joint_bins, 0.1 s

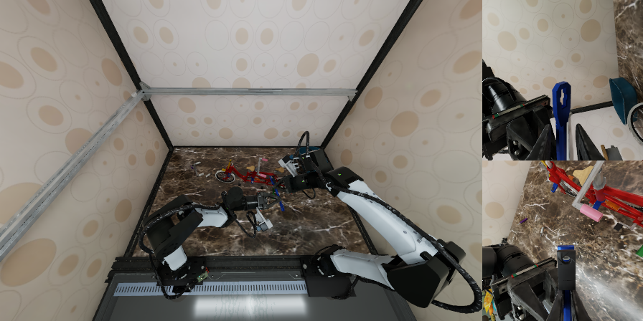R joints 24 74 70 -50 -32 14, 260 -96 251, 23 68 -69, 41 -72 -56, 9. L joints -50 100 38 67 36 108, 213 -98 225, 7 -99 8, 35 -5 -93, 25. Camera -55 63 793, 65 -1 -76, -1 -100 1

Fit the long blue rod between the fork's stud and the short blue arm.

128 128 128 128 128 128 0 128 128 128 128 128 128 0
